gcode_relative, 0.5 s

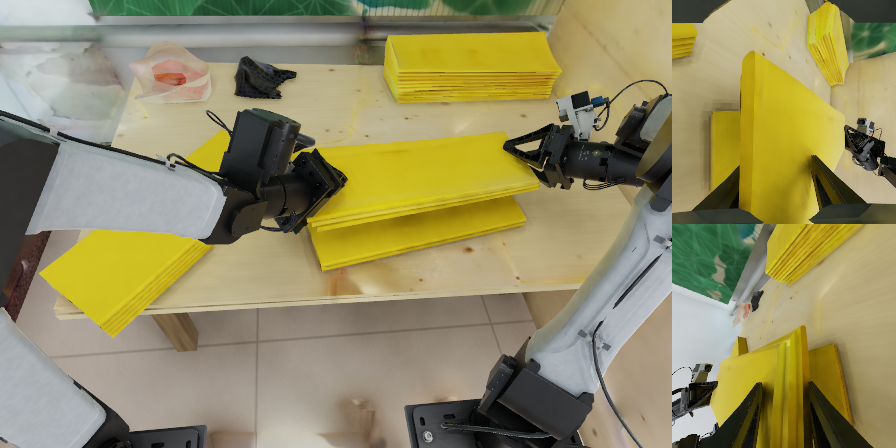R 403 -373 100, 65 63 -43, 11 -63 -77, 45. L 339 -49 96, 55 -59 -59, 15 -62 77, 62. Camera -81 1 569, 60 -9 -80, -10 -99 5

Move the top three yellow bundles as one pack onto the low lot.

T1 G91 G1 X-0.4 Y-3.5 Z-6.5 A0.0 B0.0 C0.0 S42.1
T2 G91 G1 X-6.8 Y-2.3 Z-5.0 A0.0 B0.0 C0.0 S59.3
